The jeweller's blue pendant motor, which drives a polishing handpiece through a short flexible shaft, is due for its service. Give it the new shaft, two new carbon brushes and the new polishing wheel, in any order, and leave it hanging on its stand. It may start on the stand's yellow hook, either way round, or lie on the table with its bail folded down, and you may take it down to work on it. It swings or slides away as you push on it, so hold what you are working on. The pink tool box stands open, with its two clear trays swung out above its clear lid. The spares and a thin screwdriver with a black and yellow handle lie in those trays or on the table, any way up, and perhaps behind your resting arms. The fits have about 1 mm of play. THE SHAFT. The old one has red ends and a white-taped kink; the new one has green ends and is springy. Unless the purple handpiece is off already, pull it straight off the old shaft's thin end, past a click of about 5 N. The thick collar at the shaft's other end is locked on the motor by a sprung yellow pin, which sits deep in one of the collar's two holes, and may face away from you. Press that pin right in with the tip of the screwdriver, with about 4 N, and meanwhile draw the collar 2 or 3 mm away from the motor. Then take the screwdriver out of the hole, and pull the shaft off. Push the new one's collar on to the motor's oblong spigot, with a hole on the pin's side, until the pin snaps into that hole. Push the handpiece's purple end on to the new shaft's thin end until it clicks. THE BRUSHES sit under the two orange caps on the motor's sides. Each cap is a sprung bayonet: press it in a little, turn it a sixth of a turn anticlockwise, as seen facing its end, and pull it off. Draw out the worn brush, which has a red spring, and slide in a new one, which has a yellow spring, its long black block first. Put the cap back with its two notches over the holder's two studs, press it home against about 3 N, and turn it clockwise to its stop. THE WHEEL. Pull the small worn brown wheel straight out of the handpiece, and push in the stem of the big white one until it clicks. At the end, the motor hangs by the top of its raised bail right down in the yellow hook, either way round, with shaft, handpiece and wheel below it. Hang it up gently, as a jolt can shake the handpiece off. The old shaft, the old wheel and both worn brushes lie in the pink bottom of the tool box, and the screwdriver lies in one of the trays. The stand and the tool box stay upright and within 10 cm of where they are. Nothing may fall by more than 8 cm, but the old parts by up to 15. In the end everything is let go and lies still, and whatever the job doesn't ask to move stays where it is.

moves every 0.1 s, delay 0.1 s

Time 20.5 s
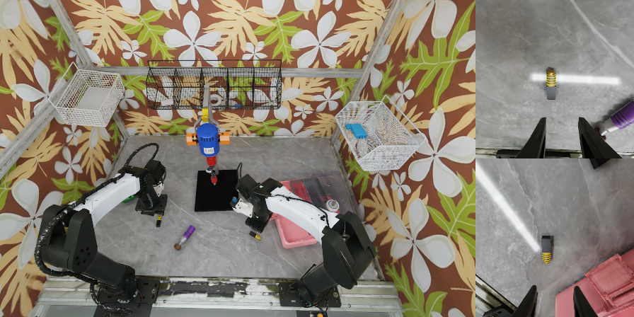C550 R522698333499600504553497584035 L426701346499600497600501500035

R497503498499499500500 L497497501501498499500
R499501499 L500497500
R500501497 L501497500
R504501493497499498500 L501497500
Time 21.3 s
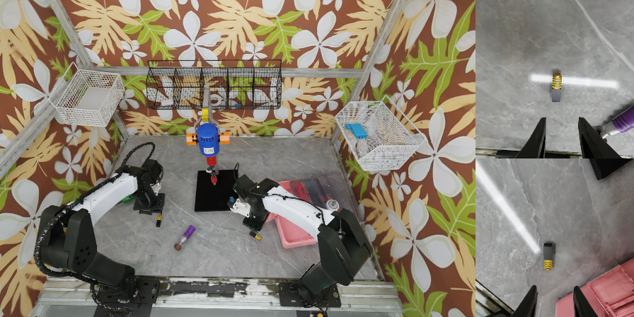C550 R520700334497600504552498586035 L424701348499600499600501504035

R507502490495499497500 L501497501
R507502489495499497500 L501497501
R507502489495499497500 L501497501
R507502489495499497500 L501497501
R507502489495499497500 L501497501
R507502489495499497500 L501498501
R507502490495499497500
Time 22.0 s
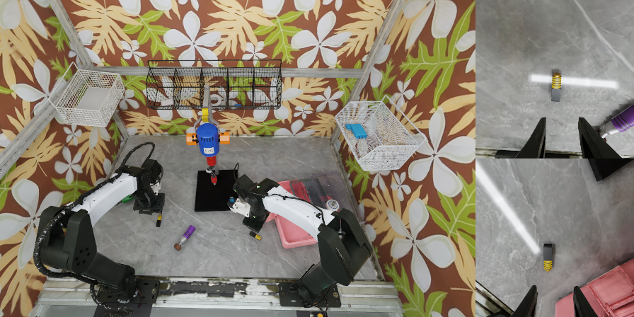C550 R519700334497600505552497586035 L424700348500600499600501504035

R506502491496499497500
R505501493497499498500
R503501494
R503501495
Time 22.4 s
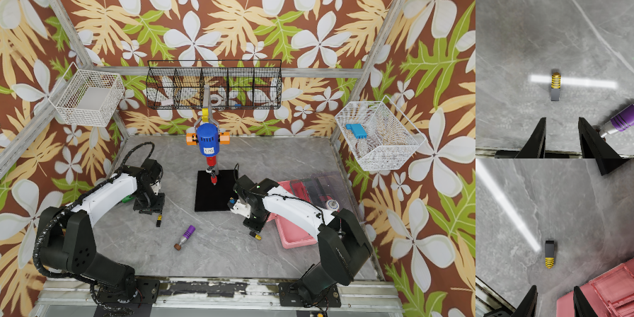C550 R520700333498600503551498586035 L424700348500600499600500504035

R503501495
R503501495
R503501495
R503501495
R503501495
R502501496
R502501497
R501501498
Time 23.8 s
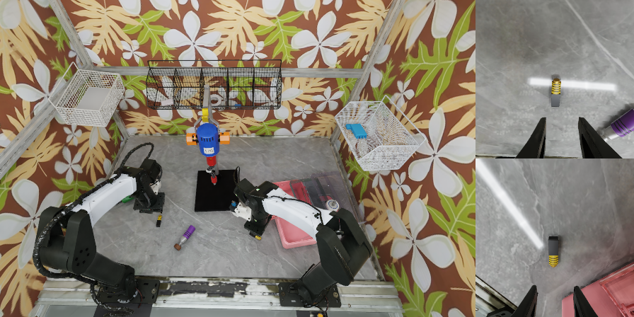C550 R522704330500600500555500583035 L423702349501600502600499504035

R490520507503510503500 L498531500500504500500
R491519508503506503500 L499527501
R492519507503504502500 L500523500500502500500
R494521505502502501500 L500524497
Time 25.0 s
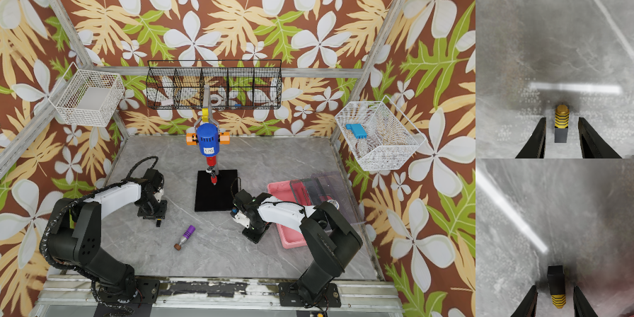C550 R521717330500600500562500579035 L422715350501600503600499502035

R497498504 L500505492496500501500
R496498505 L500505492496500501500
R496498505 L500505493496500501500
R496498505 L500505493497500501500
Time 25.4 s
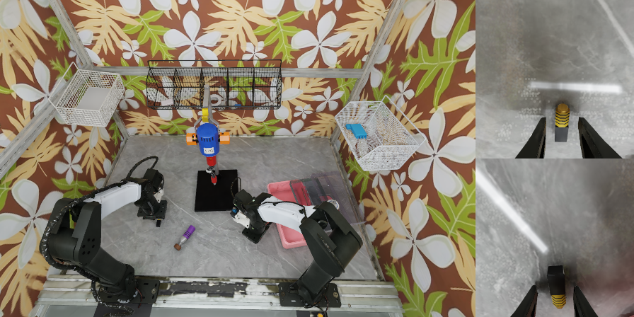C550 R521717330500600500562500579035 L422715349501600502600499502035

R496498505 L500505494497500500500
R496498505 L500505494497500500500
R497498505 L500505494497500501500
R498499504 L500505494497500501500
R499501502 L500505494497500501500
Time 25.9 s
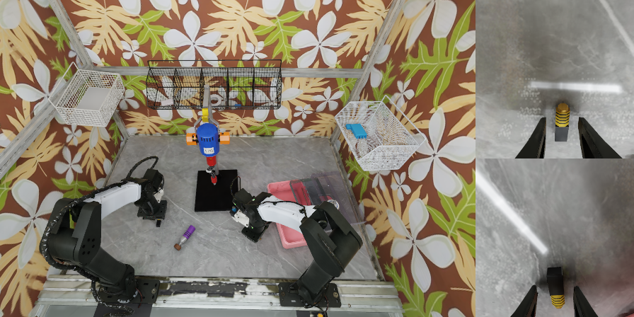C550 R520716331499600501562500578035 L422715349501600502600499502035

L500505494497500500500
L500505494497500500500
L500505494497500501500
L500505494497500501500
L500505494497500501500
L500505494497500500500
L500505494497500500500
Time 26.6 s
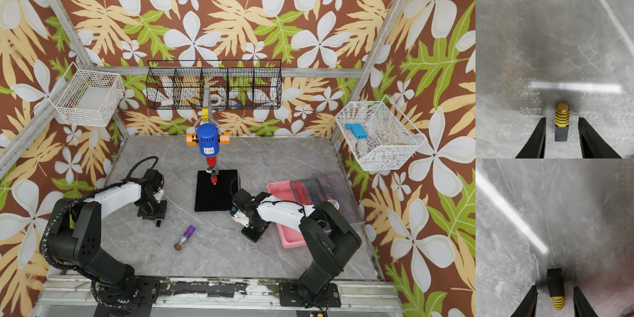C550 R520717330500600500562500578035 L422715349501600502600499502035

L500505494497500501500
R500501501 L500510485493501501500
R500503500 L500514477489502502500
R500503500 L500515476489502502500
R500502500 L499514479490501502500
L499512482492501501500
L500507491496501501500
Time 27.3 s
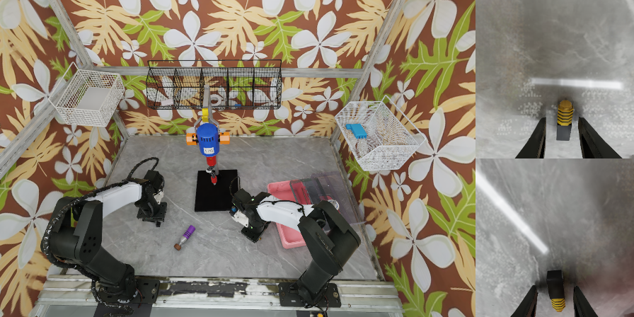C550 R520717331500600500562500578035 L422716347500600498600500502035

R500500500 L500504497499500500500
L500502501501500500500
L501500504502500500500
R500499500 L502499506503500500500
R500499500500499501500 L502498508504500500500
L502498507504500499500
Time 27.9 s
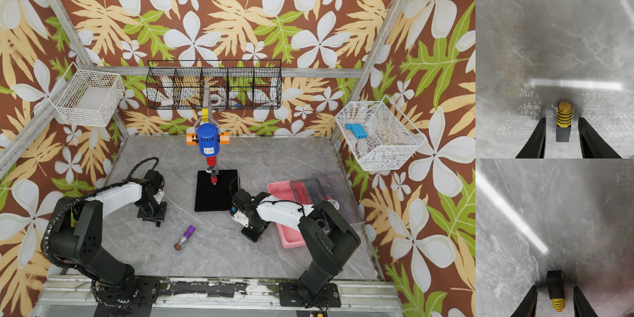C550 R520717331500600500562500578035 L422716348500600500600500502035

L501499503502500500500
R501498500 L501501498500500500500
R501498500 L500502495498500500500
R501498500 L501502495
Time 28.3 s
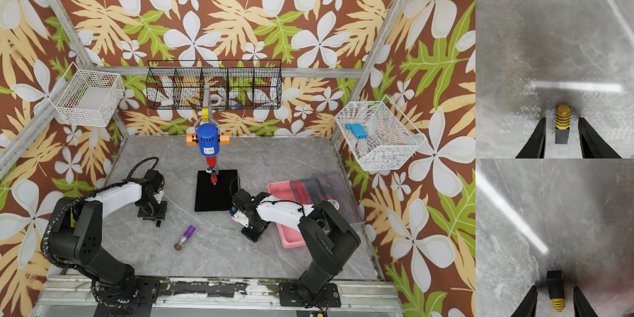C550 R520717331500600500562500578035 L422716349501600501600499502035

R502498500 L500502495
R502498500 L500502495
R502498500 L500502495
R502498500 L500502495
R502498500 L500502495
R501498500 L500502495
L500502495
L500502496
L500502496
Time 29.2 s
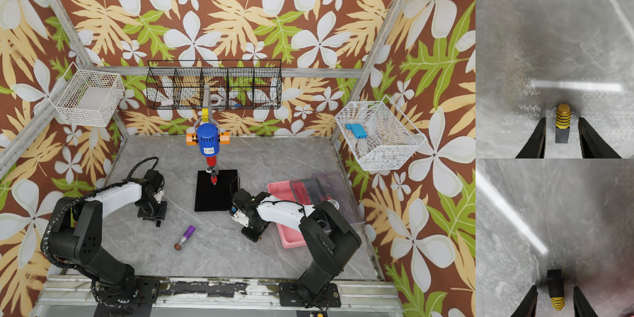C550 R520717331499600501562500579035 L422716348501600501600499502035

L500502497
L500502497
L500502497
L500502497
L500502497
L500502497
L500502497
L499502498
L499501499
hold
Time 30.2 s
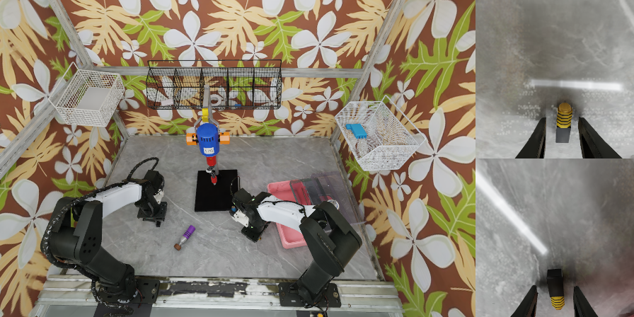C550 R520717331499600501562500579035 L422716348500600500600500502035

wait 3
R500506500 L500500499500501501495
R500512500 L500500499500501501495
R500512500500501500495 L500500499500500500495
R499508501500500500495 L500500500500500500495
R498506502500500500495 L500500500500500500495
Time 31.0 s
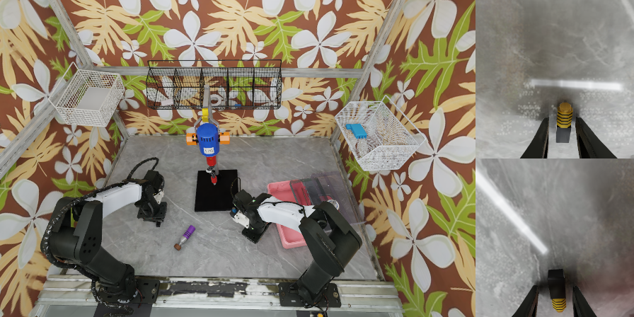C550 R520717330499600501562500579032 L422717348500600500600500502028

R498504503501501500495 L500500501500500500495
R499504502500501500495 L500500499499500500495
R500503501500501499495 L500500498499500500495
R501503500499501498495 L499489496498500500495
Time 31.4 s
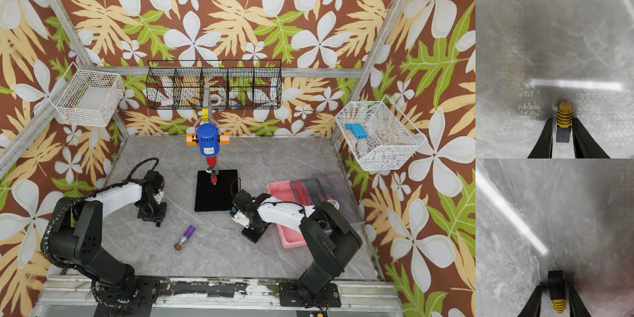C550 R520717330499600501562500579026 L422717347500600499600500502021

R502503499499500498495 L499478495498500501495
R503492497498501498495 L499468498499500500495
R504480496498501497495 L501460503502500500495
R503473497498501498495 L501467505503500500495
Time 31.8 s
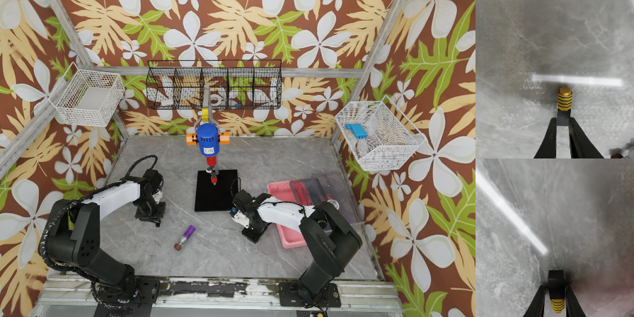C550 R520717330499600501562500579020 L421713345500600496600500502015

R501470501500501499495 L501477503502500500495
R501475501500501499495 L500486502501500500495
R502483499499501498495 L500489504
R501486500499501499495 L501490506
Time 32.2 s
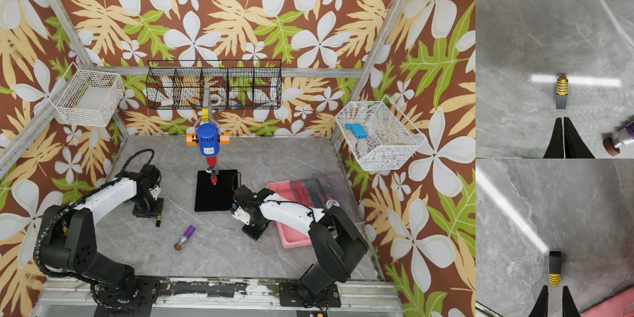C550 R520710330499600500562500579013 L422706346500600497600500502005

R499487502500501500495 L501490507
R497486504 L501492507
R496488505 L501492507
R497494505 L501495509503500500500
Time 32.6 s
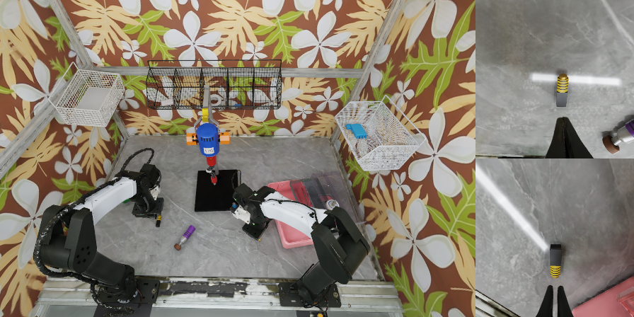C550 R521707330500600500562500579005 L422706345500600497600500502004

R497500504 L501498509503500499500
R498502503 L501498509503500499500
R497501503 L502498509503500500500
R498501503 L502498509503501500500
R498501503 L501498509503501500500
R499501503 L501498508503500500500
R498501502 L501498508503500500500
R498502502 L501498508
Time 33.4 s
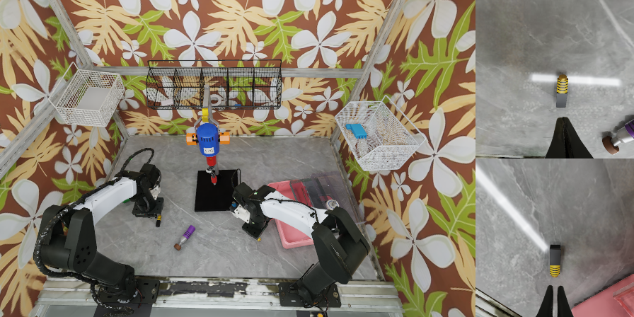C550 R520706330500600500562500579005 L422706346500600497600500502004

R498501502 L501498508
R499501503 L501498508
R499501502 L501498508
R499501502 L501498508
R498501502 L501498507
R499501503 L501498506
R498501503 L501499504
R498501503 L500499503
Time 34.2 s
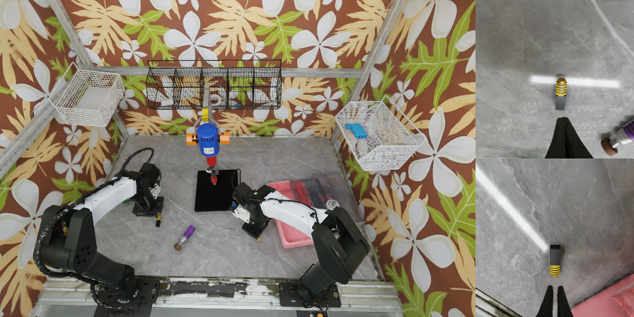C550 R520706330500600500562500579005 L422705347500600499600500502004

R498501502 L500499503
R498501503 L500499503
R498501503 L500499503
R499501503 L500499503
R498501503 L500499503
R498501502 L500499503
R498501502 L500499502
R498501503
R499501503
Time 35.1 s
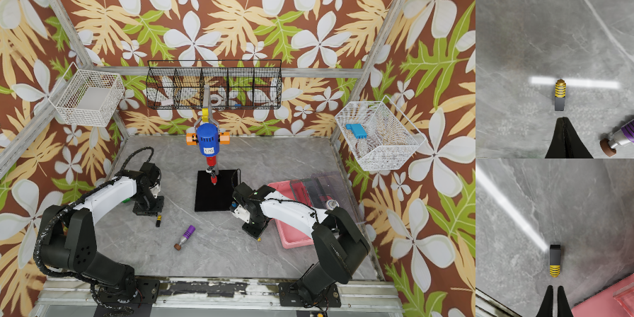C550 R520706330500600500562500579005 L422705348500600500600500502004

R499501503
R497501504501501500530 L500501501500501500531
R496501505502501501530 L500501503501501500531
R496513504502502501517 L500512504502502500517
R496522504502504501500 L500521505502503500500
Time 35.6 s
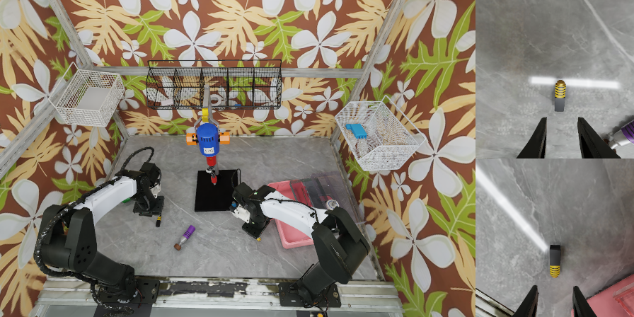C550 R520707330499600501562500579034 L422705348500600500600500502034

R497524503501504501500 L500524503501503500500
R497523503501504500500 L499526498500503500500
R496521504501504500500 L499522497
R497521502501503500500 L499520496
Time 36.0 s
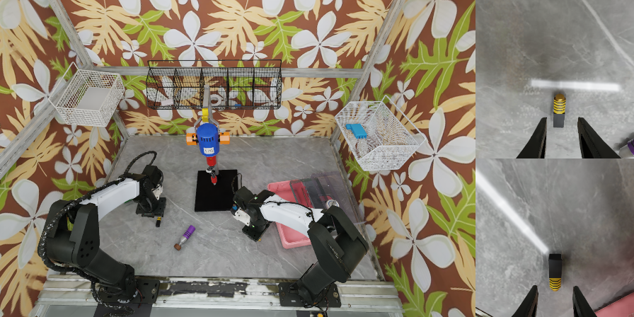C550 R520712330498600501563500578034 L422711349501600502600499502034

R498516502 L499516496
R498514501 L499514495498502500500
R499512501499502499500 L499513493497502500500
R500514499 L498514491497502501500
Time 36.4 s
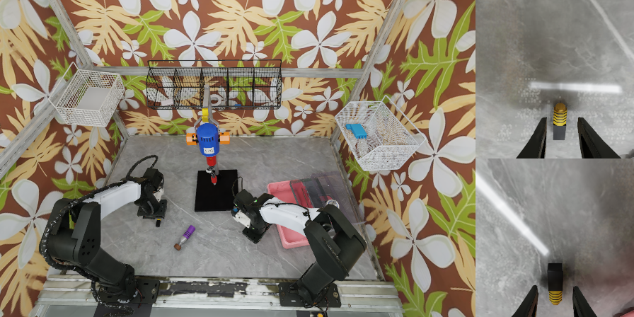C550 R520716330498600502564500577034 L422715350501600503600499501034

R501513499498502498500 L498512490497502501500
R501507499 L498506491497501500500
R500502500499500498500 L498501493
L498500493
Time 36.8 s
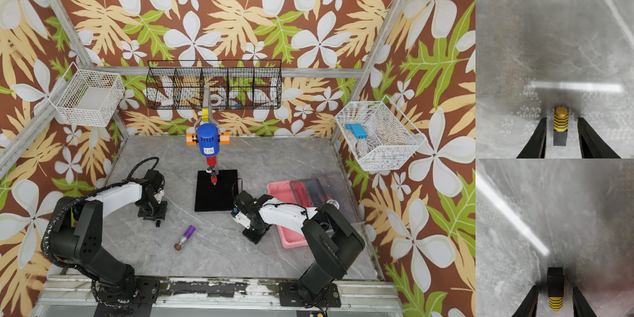C550 R521717329498600502564500577034 L422716349501600502600499501034

L499500493
R499502501 L499500493
R499502501 L499500494
R498502501 L499500494
R498502501 L499500494
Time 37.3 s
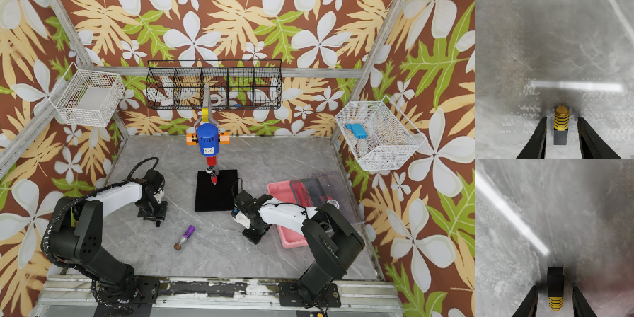C550 R521717329499600501564500577034 L422716349501600501600499501034

R498502501 L499500494
R498501501 L499500494
R499501501 L499500494
R498502501 L499500495
R498502501 L499500495
R498501501 L499500495
R498502501 L499500496
R498501501 L499500496
R498502501 L499500496
R498502501 L499500496
R498502501 L500500496
R498501501 L500500496
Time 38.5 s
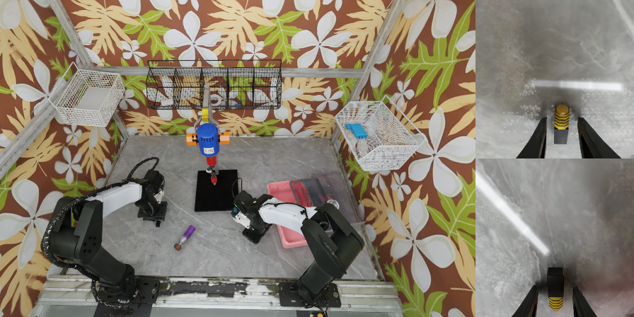C550 R521717329499600501564500577034 L422716348500600500600500501034

R498502501 L500500496
R499502501 L500500497
L500500497
L500500497
L500500497
L500500497
L500500497
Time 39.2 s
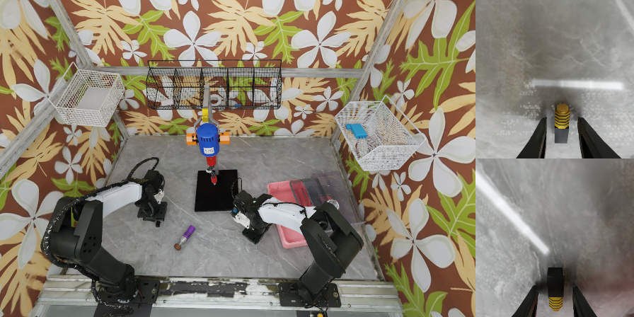C550 R521717329499600501564500577034 L422716348500600500600500500034

L500500497
L500500498
hold
hold
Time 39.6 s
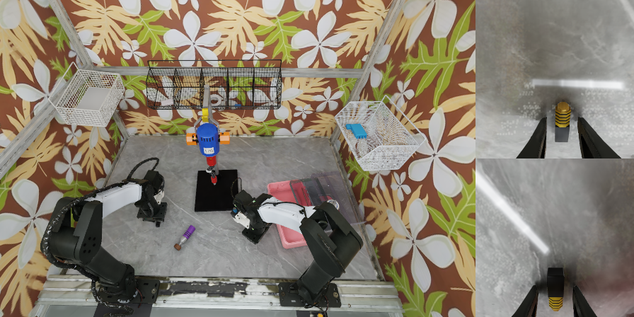C550 R521717329500600500564500577034 L422716347500600499600500500034

hold
R500501500500501500495 L500500500500500500495
R500501500500501500495 L500500500500500500495
R500501500500501500495 L500500500500500500495
R500501499500500500495 L500500500500500500495
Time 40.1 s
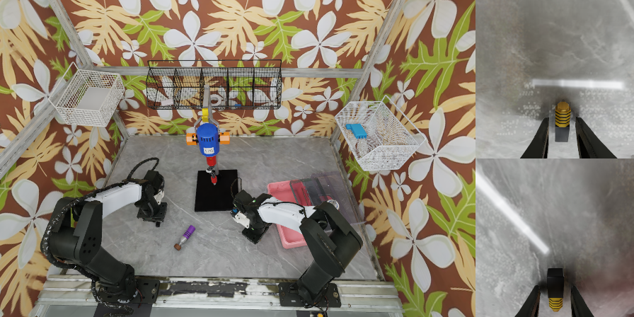C550 R521717330500600500564500577030 L422716347500600499600500500029

R500501499500500500495 L500500500500500500495
R501501499500500500495 L500500500500500500495
R501501499500500500495 L500500500500500500495
R501501499500500500495 L500500500500500500495
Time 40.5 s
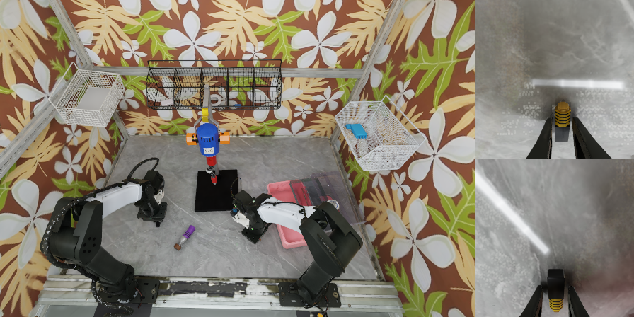C550 R520717330499600501564500577025 L422716347500600499600500500023

R501501499500500500495 L500500500500500500495
R502501499500500500495 L500500500500500500495
R502501499499500500495 L500500500500500500495
R502501498499500500495 L500500500500500500495
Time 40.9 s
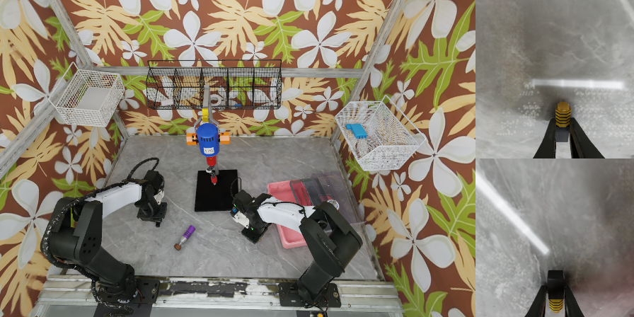C550 R520717330499600501564500577017 L422716347500600499600500500015

R502501498499500500495 L500500500500500500495
R502501498499500499495 L500500500500500500495
R503501498499500499495 L500500500500500500495
R503501498499500499495 L500500500500500500508
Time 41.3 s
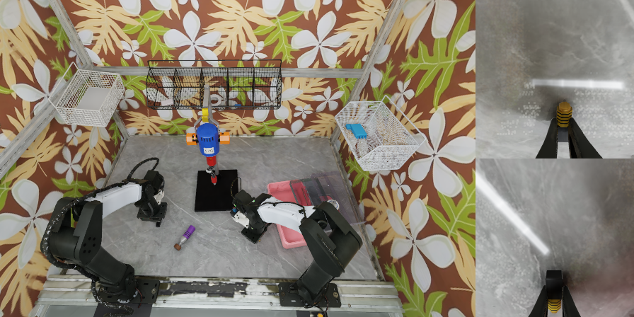C550 R520717330499600501564500577014 L422716347500600499600500500013

R502501498499500500495
R502501498499500500508
R502501498
R503501498
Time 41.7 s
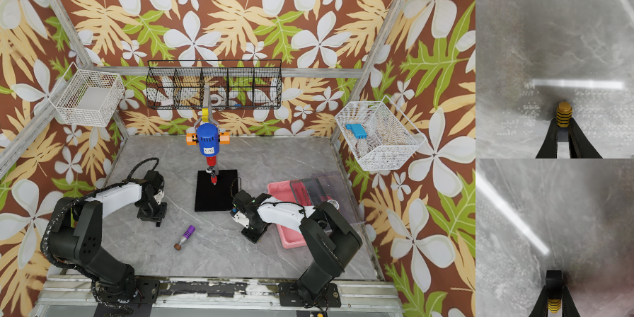C550 R520717330499600501564500577013 L422716347500600499600500500014

R503501498
R503501498
R503502498
R503501498
R503501498
R503501498
R503501498
R502501498
R503502498
R503501498
R503501498
R502501498
R505488496499501498500 L500487497499499501500
R507474493498501497500 L499475494498499501500
R505468496498505498500 L499470497499495501500
R500464500500509499500 L500469503501491500500
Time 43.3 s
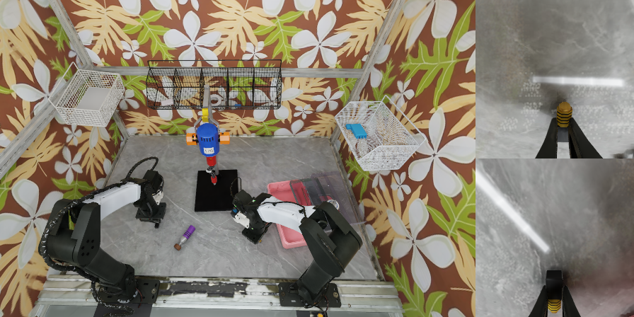C550 R521716329501600499564500577014 L422713346500600498600500500014

R487472510501519499500 L501481505498480501500
R478482516499527498500 L502491505495470502500
R468492521499528499500 L504495511495460503500
R466498522500527500500 L506498515496455503500
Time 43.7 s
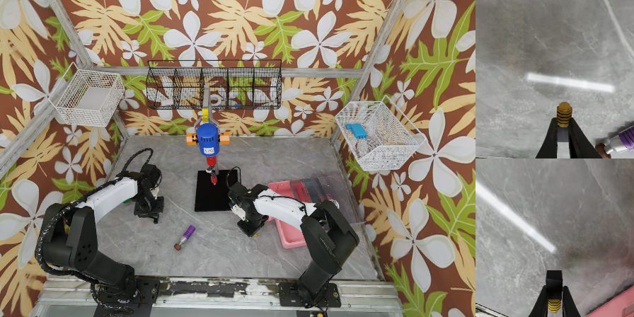C550 R516710333501600499576500565014 L422707347500600497599501517014

R469497519502520503500 L508499520497452503500
R471494520505514506500 L509499523498450502500
R481492514505509505500 L510500526499449502500
R488492508503505503500 L511502526499449502500
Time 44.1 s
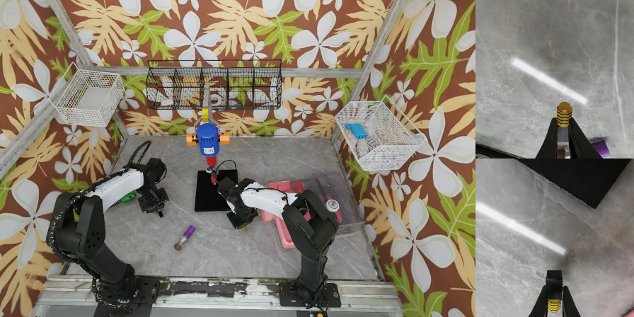C550 R508712340501600499587499550014 L425706353499600495583503556014

R493492503502503502500 L512503526500450502500
R495492503 L512504526500451502500
R496492502 L512505529502453501500
R497491502 L512506534503454500500
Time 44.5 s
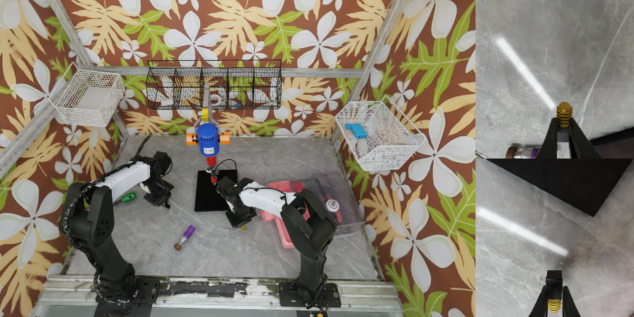C550 R507712340500600500588500547014 L428707361500600496550503587014

R498492501501500501500 L511506533504459499500
R499492500 L511506532504463499500
R499492500 L509505523503473499500
R499492500501499501500 L508505518502480500500
